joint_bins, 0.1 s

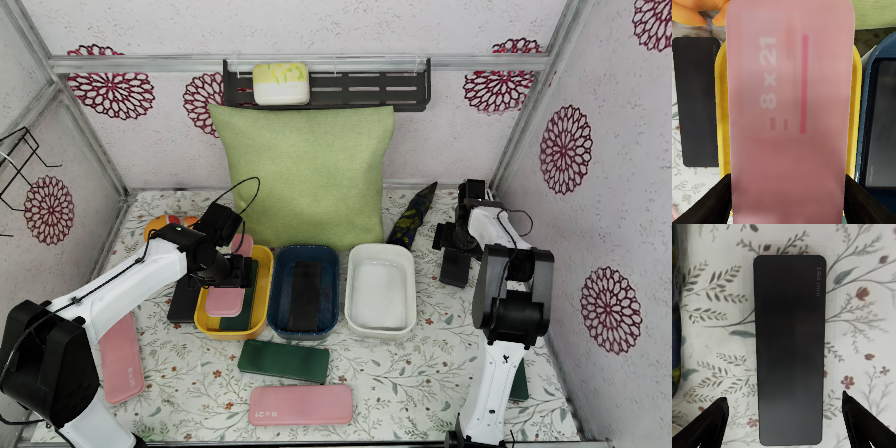R joints -9 121 94 -44 4 10, 473 -394 67, 31 -13 -94, -34 -94 2, 86. L joints -24 98 79 -53 -8 -23, 356 163 131, 32 -1 -95, -2 -100 0, 76. Camera -108 -69 878, 64 -1 -77, -2 -100 0

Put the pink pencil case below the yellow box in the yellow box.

128 128 128 128 128 128 254 128 128 128 128 128 128 103
